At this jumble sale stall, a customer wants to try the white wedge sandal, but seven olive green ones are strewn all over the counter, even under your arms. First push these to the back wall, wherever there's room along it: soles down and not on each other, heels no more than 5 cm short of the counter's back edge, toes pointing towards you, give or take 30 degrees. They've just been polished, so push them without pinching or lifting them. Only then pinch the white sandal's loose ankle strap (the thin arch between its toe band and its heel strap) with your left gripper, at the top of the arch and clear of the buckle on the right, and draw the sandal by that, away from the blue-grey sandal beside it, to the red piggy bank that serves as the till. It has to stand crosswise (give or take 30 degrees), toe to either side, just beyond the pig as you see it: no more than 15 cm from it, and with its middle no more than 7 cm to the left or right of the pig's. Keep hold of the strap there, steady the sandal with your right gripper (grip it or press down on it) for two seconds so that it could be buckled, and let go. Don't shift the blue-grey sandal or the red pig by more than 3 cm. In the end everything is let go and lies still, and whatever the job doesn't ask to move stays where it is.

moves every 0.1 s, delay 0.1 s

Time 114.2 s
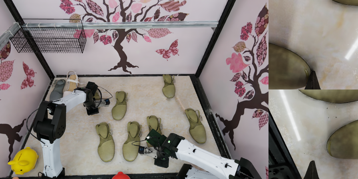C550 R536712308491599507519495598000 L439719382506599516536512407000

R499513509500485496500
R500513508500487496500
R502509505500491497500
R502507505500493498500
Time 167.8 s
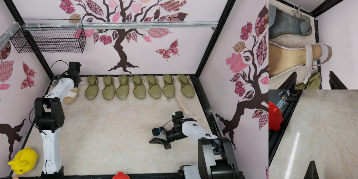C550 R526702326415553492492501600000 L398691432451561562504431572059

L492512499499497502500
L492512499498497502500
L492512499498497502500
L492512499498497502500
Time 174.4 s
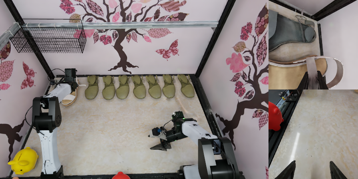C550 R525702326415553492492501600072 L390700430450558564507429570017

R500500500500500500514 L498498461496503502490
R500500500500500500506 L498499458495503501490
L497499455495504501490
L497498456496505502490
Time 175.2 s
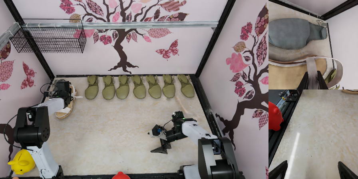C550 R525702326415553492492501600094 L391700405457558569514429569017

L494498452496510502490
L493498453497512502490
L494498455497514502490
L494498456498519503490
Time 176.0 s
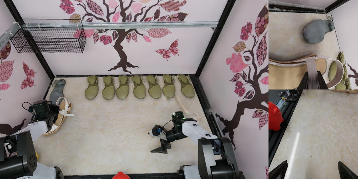C550 R525702326415553492492501600094 L385700377478559578532429563017

L505500484498532503490
L507501486498532503490
L507501489498531502490
L507501492498531502490
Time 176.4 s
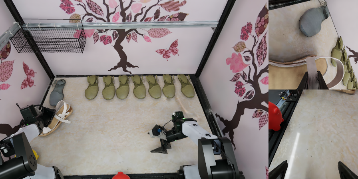C550 R525702326415553492492501600094 L385700371504558581551429548017

L508501496499531502490
L512501497499531501490
L515501497499531501490
L520500498500532500490
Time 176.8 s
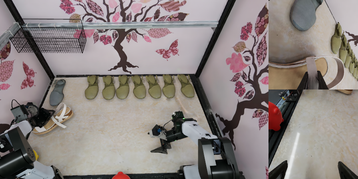C550 R525702326415553492492501600094 L384701370521560577562430537017

L525499497500533499490
L531499494500533499490
L538500491499534498490
L546501485497534496490
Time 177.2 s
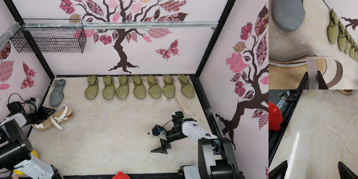C550 R525702326415553492492501600094 L385700372539559571571432517017

L553502482496534495490
L561503476495533494490
L565501472495531494490
L554499474495525494490
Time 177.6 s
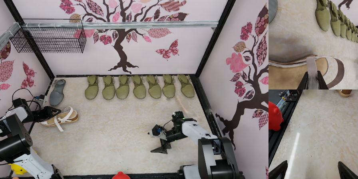C550 R525702326415553492492501600094 L394701370557559557574433495017

L552498473495521495490
L551498471495517495490
L553498469494516495490
L557498464493514496490
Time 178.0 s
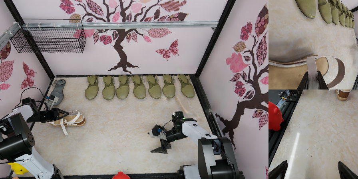C550 R525702326415553492492501600094 L406701366567559546572433480017

L556498462493512496490
L553498462493510496490
L550498464493507496490
L548497466493504497490
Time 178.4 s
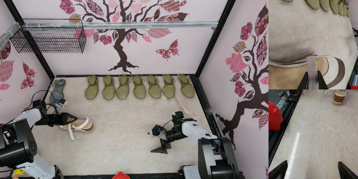C550 R525702326415553492492501600094 L421701358572558537569433471017

L546497467493503497490
L545498468493501497490
L543498471493499497490
L541497472494498497490
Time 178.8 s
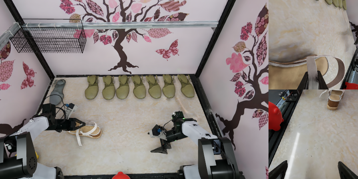C550 R525702326415553492492501600094 L435701349574559533567433469017

L542497472494497497490
L541498473494495497490
L539498476494494498490
L538498478494492498490
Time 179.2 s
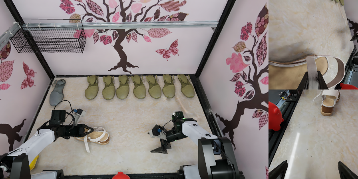C550 R525702326415553492492501600094 L448701340574558533567432469017

L538498480494490498490
L532498484495490498490
L532499486495489498490
L533499488495487498490
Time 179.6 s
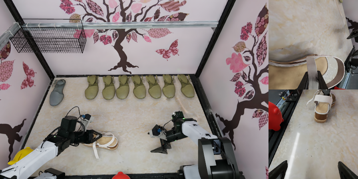C550 R525702326415553492492501600094 L460701333573559535568432473017

L527499490496489498490
L528499491496487498490
L530499492497485499490
L525499493497488499490
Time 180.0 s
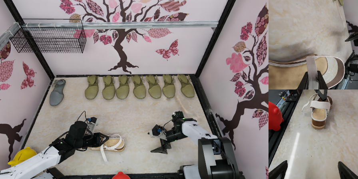C550 R525702326415553492492501600094 L472701329569559541570432479017

L527499494497486498490
L528499497497484498490
L529498496497485499490
L529495497498486498490
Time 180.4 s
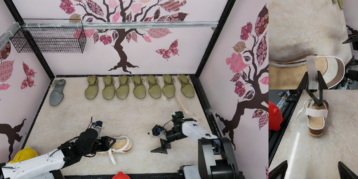C550 R525702326415553492492501600094 L482701326565559548572432486017

L524496498498487498490
L520499497498489499490
L518499497497490499490
L513499498497493499490
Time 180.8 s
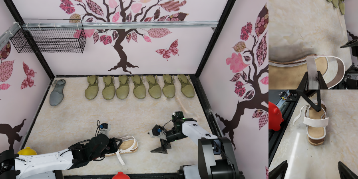C550 R525702326415553492492501600094 L488701325560559554573432493017

L512499497497495499490
L511499496497496499490
L513498495497496499490
L514499494497497499490
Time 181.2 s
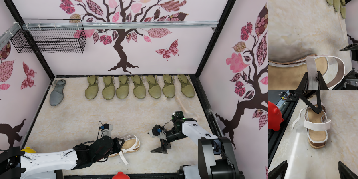C550 R525702326415553492492501600094 L490701326557559558573432497017

L515498494497497499490
L513498494497498499490
L511498493497499499490
L508498494497500499490
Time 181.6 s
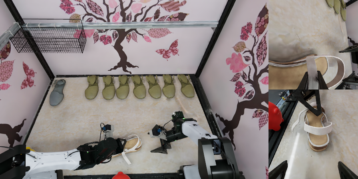C550 R525702326415553492492501600094 L493701326554558560573432500017

L508498494497501499490
L508498494497502499490
L508498494497502499490
L508498494497502499490
L508498494497502499490
L507498494497502499490
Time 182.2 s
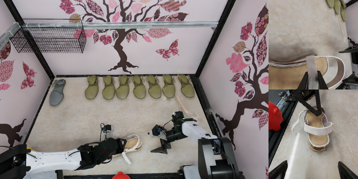C550 R525702326415553492492501600094 L493701326554558561573432500017

L507499493497502499490
L506499494498502499490
L506499494498502499490
L505499494498502499490
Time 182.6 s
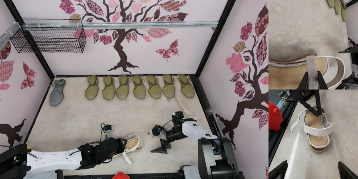C550 R525702326415553492492501600094 L493701326554559560573432502017

L505499494498502499490
L505499494498502499490
L505499494498502499490
L505499494498502499490
L505499494498502499490
L505499494498502499490
L504499495498502499490
L503499496
L502499497
L502499498
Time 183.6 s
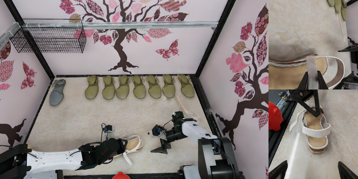C550 R525702326415553492492501600094 L494701325554559559573432502017

L502499498
L502499498
L502499498
L501499498
L501499498
L501499499
L501499498
L501499498
L501499498
R494503501 L501499499
R488507502500499500500 L500500499
R483510503500498500500
R482511506
R482513507500500500500
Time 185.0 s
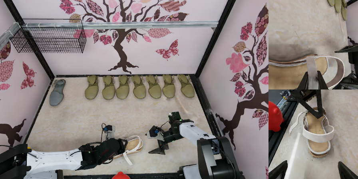C550 R522704325416553490488501599094 L494701325554560559573432502017

R482514507499500500500
R482513507
R483513507
R488509507
